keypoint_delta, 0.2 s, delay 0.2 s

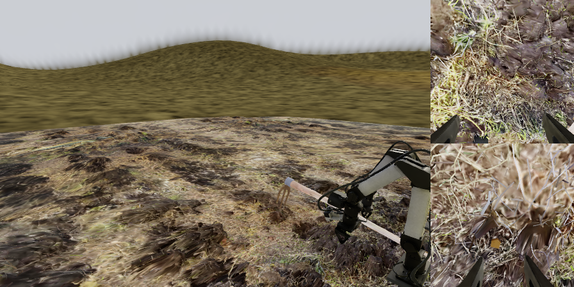R 969 795 1475, -2 100 3, 41 -2 91, 42. L 624 671 1064, 8 96 26, 74 -23 63, 91. Camera 876, 0 20 98, 100 0 0

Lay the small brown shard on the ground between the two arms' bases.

R512530487505498494509501482 L500500500504499503497501497
